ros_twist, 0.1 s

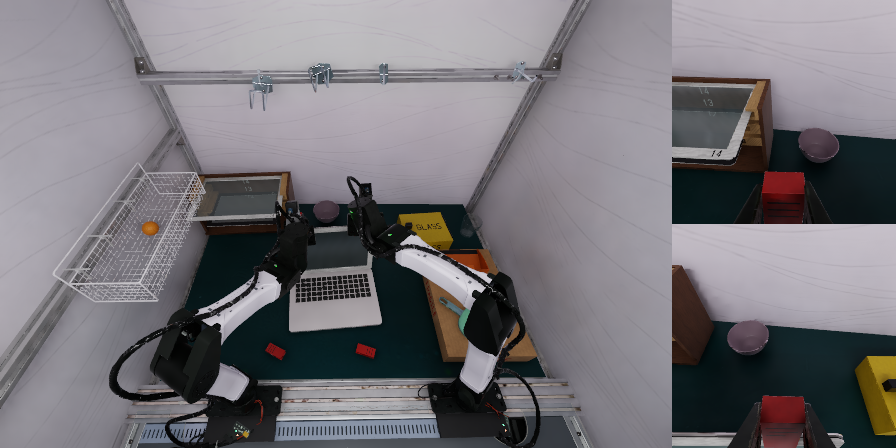R 452 -26 274, 89 7 -45, 7 -100 0, 26. L 436 165 274, 98 7 -18, 8 -100 0, 27. Camera -134 52 890, 66 0 -75, -1 -100 0

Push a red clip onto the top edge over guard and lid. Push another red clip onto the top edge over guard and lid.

right_twist: {linear: {x: -0.003, y: -0.001, z: -0.006}, angular: {x: 0.00, y: 0.00, z: 0.00}}
right_gripper: {position: 0.000}
left_twist: {linear: {x: 0.000, y: 0.000, z: 0.000}, angular: {x: 0.00, y: 0.00, z: 0.00}}
left_gripper: {position: 0.000}
